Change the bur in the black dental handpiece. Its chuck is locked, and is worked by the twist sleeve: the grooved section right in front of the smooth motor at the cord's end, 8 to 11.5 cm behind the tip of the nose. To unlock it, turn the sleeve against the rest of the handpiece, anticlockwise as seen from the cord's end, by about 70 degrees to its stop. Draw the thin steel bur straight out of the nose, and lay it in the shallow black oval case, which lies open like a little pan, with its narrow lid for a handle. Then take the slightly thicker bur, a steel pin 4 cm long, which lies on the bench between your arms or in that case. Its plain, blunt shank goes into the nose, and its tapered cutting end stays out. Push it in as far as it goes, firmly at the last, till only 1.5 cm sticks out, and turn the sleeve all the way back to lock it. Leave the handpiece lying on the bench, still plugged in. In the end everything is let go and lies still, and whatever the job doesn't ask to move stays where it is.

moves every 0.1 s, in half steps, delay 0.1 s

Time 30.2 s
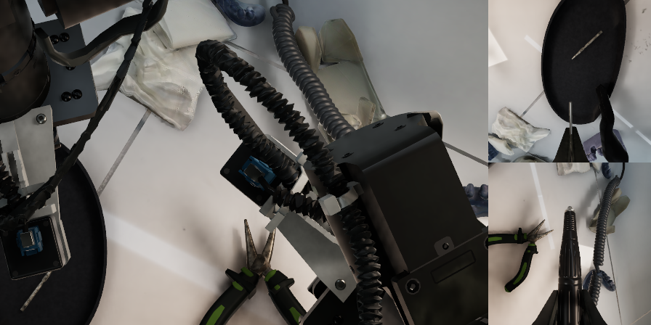C568 R523668304490586549563467570023 L471674322503600498403502477001

R480470510503498514490 L490506507504506507500
R481470512502500512490 L490508507505504509500
R482468514504500512490 L490508507505504509500
R486472512506500511490 L488508508505504509500
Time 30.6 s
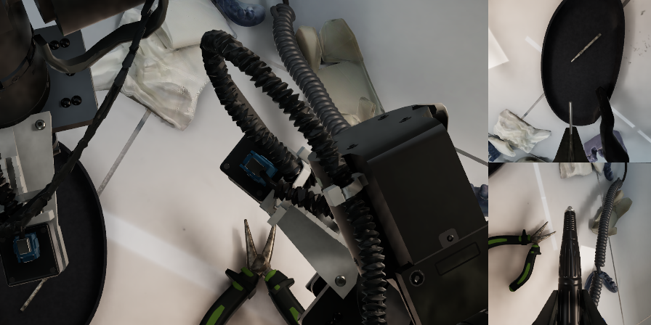C568 R522666304488586549563469571023 L471674322503600499403502477001

R490482507504500507490 L489508506504504507500
R496490502 L492506502501504506500
R497492504 L493506499499502507500
R499492503 L495506498
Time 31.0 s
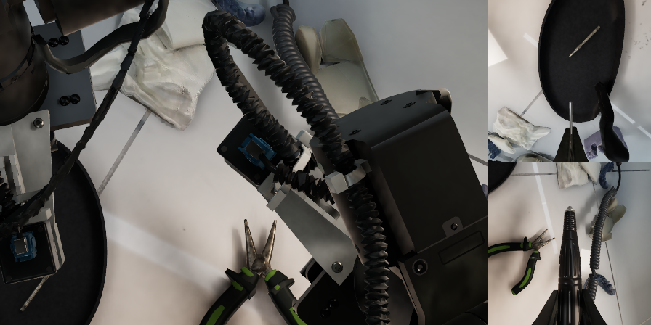C568 R521665305486586550564470570023 L470675323501600501402501479001

R499494503 L495504498
R499496503
hold
hold
